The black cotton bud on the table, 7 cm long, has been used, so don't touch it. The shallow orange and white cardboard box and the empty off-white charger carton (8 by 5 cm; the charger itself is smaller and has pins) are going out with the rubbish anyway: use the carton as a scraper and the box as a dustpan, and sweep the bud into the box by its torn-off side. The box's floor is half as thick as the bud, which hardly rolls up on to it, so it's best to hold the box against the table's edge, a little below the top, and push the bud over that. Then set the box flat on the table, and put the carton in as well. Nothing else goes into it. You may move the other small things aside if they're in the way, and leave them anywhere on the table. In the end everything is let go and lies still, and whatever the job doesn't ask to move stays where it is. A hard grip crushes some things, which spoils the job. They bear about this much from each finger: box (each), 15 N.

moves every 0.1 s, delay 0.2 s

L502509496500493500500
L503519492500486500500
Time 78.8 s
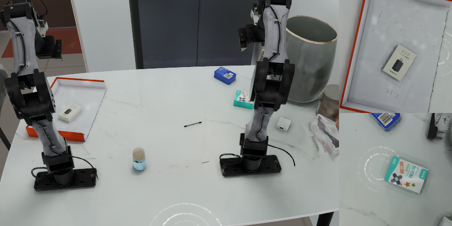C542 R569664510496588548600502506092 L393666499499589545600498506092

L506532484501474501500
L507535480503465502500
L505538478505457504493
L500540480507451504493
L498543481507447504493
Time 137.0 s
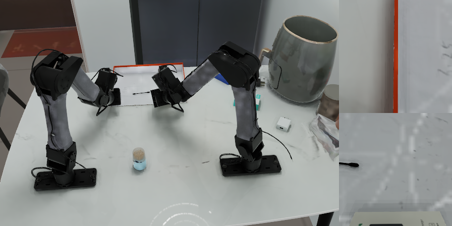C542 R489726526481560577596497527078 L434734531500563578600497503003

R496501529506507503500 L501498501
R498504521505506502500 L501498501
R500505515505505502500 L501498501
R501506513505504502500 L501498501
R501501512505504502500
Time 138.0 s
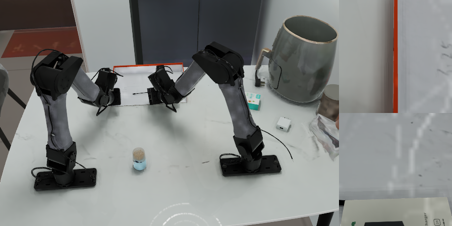C542 R486733536483557581598499521077 L434734531500563578600497503003

R503495507503503500500
R501495506502502500500
R499496504
R499497502
hold
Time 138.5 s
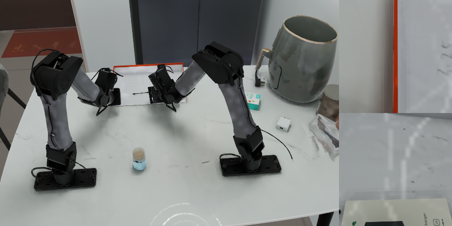C542 R487732538486555582598499518077 L434734531500563578600497503003

hold
hold
R500500499500500500515 L500499501500500500531
R500500499500500500515 L500499501500500500531
R500500499500500500509 L500501499500500500518
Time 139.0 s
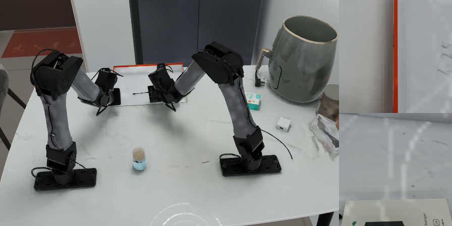C542 R486731538486554583598499518080 L435734532500563578600496503009

L498504496
L497506495
L497506495497500502500
L498506495497500502500
L498506495497500502500
R499488500502499502500 L497494493497500502500
R498475501503499505500 L496481492
R505457494501496504500 L494464489
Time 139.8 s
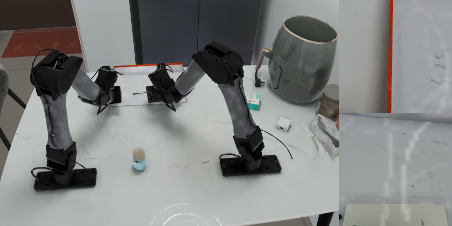C542 R487731538486554583598499518091 L435732533501561579600495502033

R512439486498493502500 L493455488
R525433474493487499500 L483453481497500501500
R535444462487483494500 L473456473496500502500
R544466452481478489500 L463463465494500503500
R547484446477475486500 L460467462493501504500
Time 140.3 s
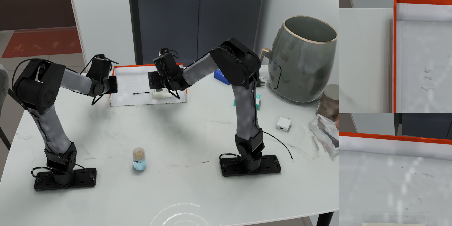C542 R490709537479549584598504522091 L433713529502558582600492503033

R540498448477476486500 L467480466491502505500
R531506452479478488500 L476488472491503504500
R515513462483483491500 L489499483491504504500
R505512472488487495500 L496504490493504503500
R499506480492491498500 L500505496494503503500
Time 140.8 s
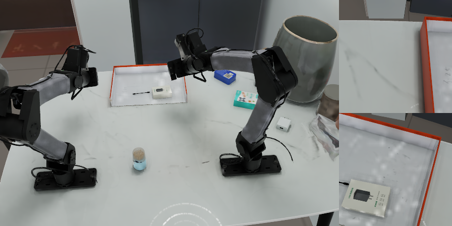C542 R506696526470564571592499539091 L419698518499558582600493506033

R498500486495494500500 L500502499497502502500
R498498489496495501500
R498496490497496502500 L500498502
R498494492498497502500 L500498502
R499494496 L500499502
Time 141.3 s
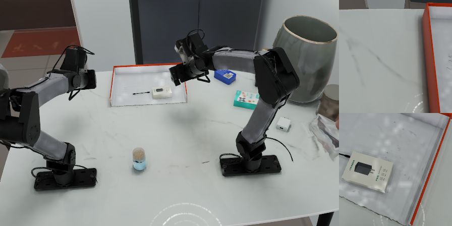C542 R507700521469571564589498545091 L418699515500562579600495504033

R499496499 L499502501
L499503500
L500503500
L500502500
hold
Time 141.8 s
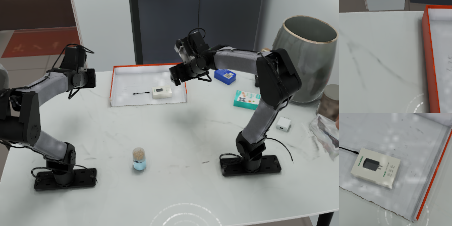C542 R507698519467571562588500547091 L418698516500562579600496503033

hold
hold
hold
hold
hold
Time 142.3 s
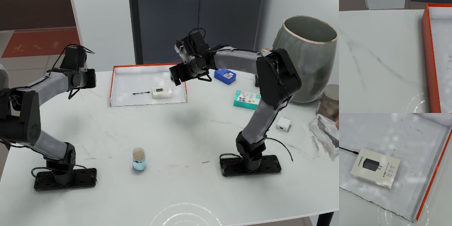C542 R507698520467571562588500547091 L418699516500562578600496503033

hold
hold
hold
hold
hold
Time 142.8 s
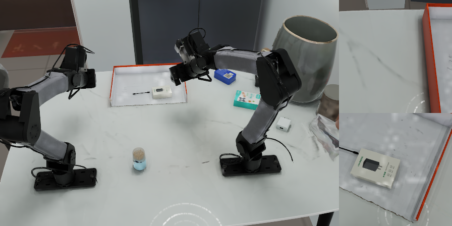C542 R507698520467571562588500547091 L418699516500562578600496503033

hold
hold
hold
hold
hold
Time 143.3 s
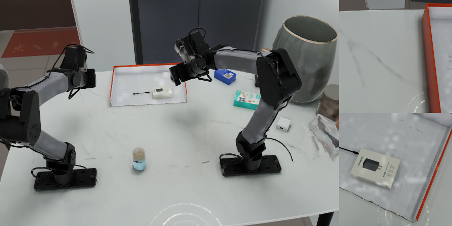C542 R507698520467571562588500547091 L418699516500562578600496503033

done
